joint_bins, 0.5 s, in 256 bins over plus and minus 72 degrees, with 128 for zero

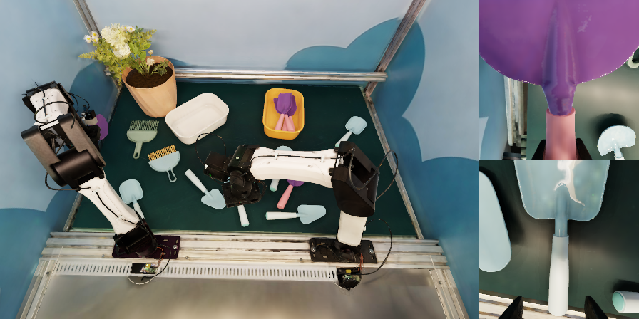R joints 70 106 80 -62 0 54, 130 17 70, 1 1 -100, 24 -97 -1, 51. L joints 38 109 94 -75 0 28, 284 517 113, -1 0 -100, 14 -99 0, 22. Camera -189 27 820, 54 -1 -84, 2 -100 2

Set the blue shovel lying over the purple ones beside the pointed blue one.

128 128 128 128 128 128 146 128 128 128 128 128 128 26
